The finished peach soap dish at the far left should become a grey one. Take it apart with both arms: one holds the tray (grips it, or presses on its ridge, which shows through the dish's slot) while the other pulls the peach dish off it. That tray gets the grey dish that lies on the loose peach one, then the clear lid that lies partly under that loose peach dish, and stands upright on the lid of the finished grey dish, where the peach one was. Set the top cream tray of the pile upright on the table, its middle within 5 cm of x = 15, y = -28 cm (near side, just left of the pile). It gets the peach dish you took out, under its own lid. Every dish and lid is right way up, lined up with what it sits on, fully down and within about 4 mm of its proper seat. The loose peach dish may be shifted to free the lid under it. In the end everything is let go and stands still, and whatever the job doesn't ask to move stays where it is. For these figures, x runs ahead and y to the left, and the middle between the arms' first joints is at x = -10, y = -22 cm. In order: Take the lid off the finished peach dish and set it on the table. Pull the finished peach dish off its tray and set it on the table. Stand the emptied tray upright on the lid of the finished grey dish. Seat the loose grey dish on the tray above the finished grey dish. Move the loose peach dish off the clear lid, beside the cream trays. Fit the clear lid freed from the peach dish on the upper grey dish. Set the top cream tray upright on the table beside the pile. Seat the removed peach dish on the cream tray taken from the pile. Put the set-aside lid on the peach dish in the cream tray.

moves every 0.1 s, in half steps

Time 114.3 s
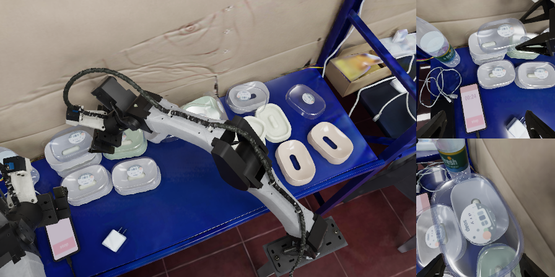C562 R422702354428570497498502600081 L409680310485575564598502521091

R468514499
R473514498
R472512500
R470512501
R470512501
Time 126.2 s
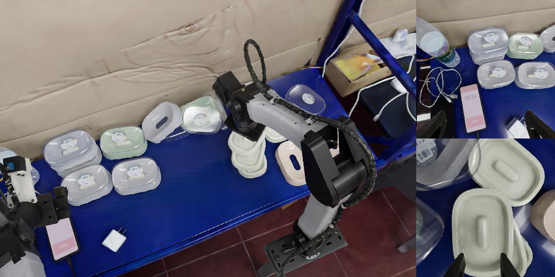C562 R528713370513596525584503445040 L409680310485575564598502521091

R504538512494494498500
R499540513494494500500
R498540512496494500500
R496538509496496500500
R495536509496496500500
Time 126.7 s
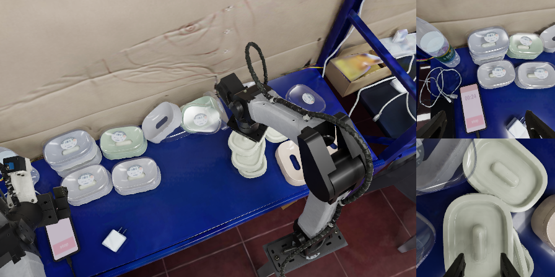C562 R530717371514596524584501445040 L409680310485575564598502521091

R492536510
R495538509
R495534507
R496528505
R493522506
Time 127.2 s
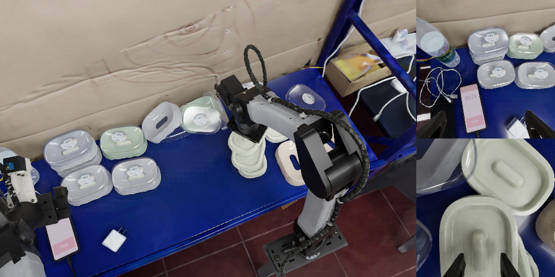C562 R530720372514596524584502445040 L409680310485575564598502521091

R492520503
R492520503496496500500
R493520502496496500500
R493516502
R493508502
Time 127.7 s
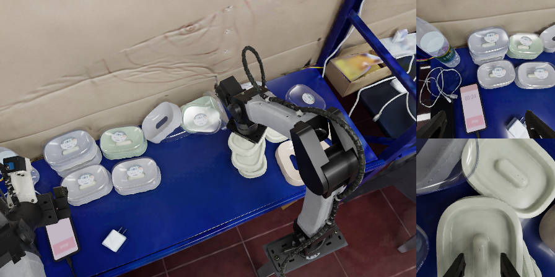C562 R530722372514596523584500446040 L409680310485575564598502521091

R496504500
R496502500
hold
hold
hold
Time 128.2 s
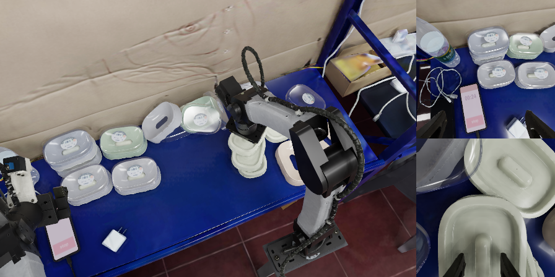C562 R529723372513596523585501447040 L409680310485575564598502521091

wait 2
R500498500500500500494
R500498500500500500494
R500498500500500500489
R500498500500500500489
R500498500500500500489
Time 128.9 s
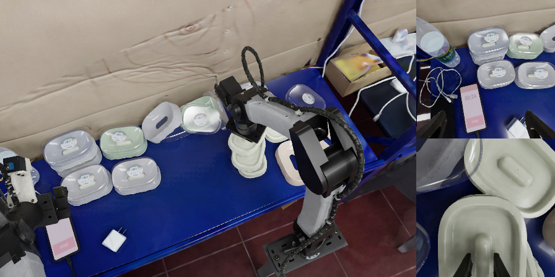C562 R529723372513596523585501447025 L409680310485575564598502521091

R500498500500500500489
R500498500500500500489
R500498500500500500491
R500498500500500500492
R500498500500500500495
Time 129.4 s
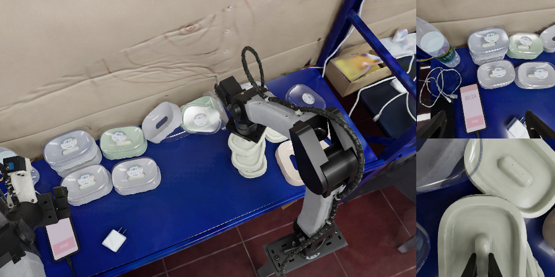C562 R529723372513596523585501447014 L409680310485575564598502521091

R500498500500500500495
R500498500500500500504
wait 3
R500490500
R500480500
R503464499
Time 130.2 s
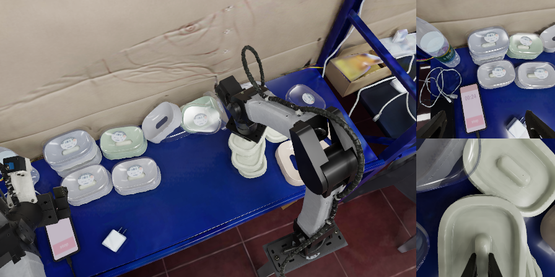C562 R529722372514597522585500447014 L409680310485575564598502521091

R504452495
R498432495504498501500
R492410499509496505500
R471424480510480506500
R455448455509466504500
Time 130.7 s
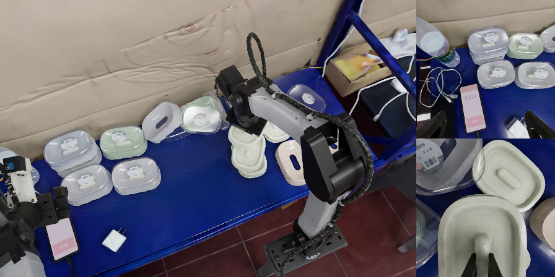C562 R527711372511596525587503450014 L409680310485575564598502521091

R443480431504454500500
R441502424501450498500
R444508427503450499500
R443504435506450500500
R438500438507450503500
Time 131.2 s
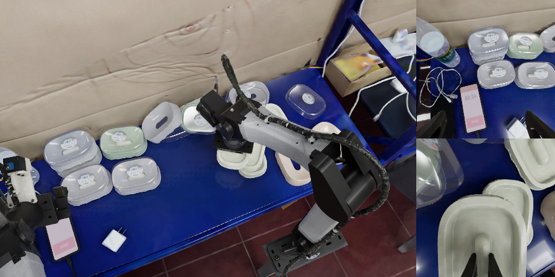C562 R517711356507596526597499477014 L409680310485575564598502521091

R435498441509450505500
R435500441509450505500
R436502439508450507500
R431500439509450510500
R429498440509450510500
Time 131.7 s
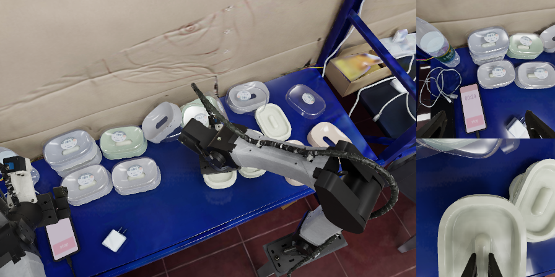C562 R504713340496596528599500514014 L409680310485575564598502521091

R425508445510452512500
R426518448509452514500
R447518465508466514500
R465532480506478511500
R475540493505488508500
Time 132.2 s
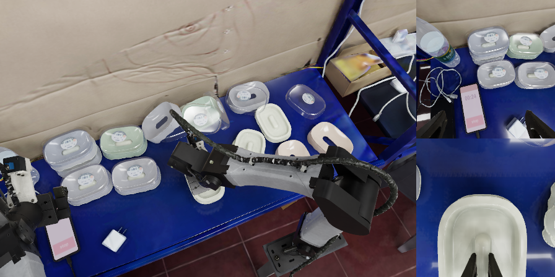C562 R496717332486595528593503536014 L409680310485575564598502521091

R479550492504490506500
R484548492502492505500
R485542494502494505500
R488532498502496505500
R488528498502496505500
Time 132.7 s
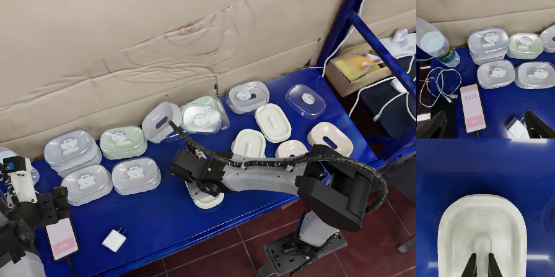C562 R496725331486595528592502539014 L409680310485575564598502521091

R491526496
R493526495
R493524495
R493524495501498503500
R493520495
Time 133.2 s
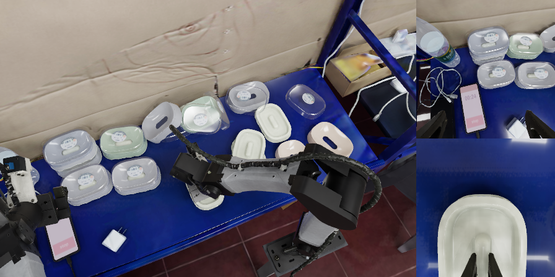C562 R496728331486595528592502539014 L409680310485575564598502521091

R493516495
R494512493
R494508493
R496508494
R496510494
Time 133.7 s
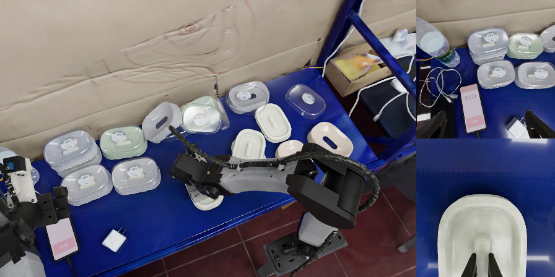C562 R495729331486595528592502539014 L409680310485575564598502521091

R496510494
R498508495
R499504497
R501504498
R503502497
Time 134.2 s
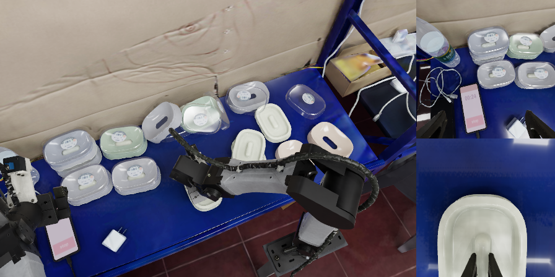C562 R495730330484594529592503540014 L409680310485575564598502521091

R503502497
R503502497
R503502497
R503502497
R503502497
R503502497
R504502500
R504502500
R504502500
R504502500
R503502499
R503502499498500499521
R503502499498500499521
R499498502500500500513
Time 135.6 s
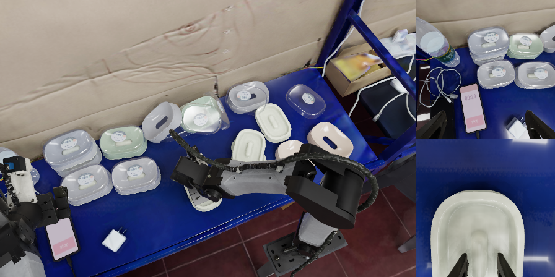C562 R496731329486595528592502540034 L409680310485575564598502521091

R494496504
R494496504
R492494503
R494472498500500504500
R496448494502500507500
R519418496501500503500
R537394499500502500500
R555382519501500503540
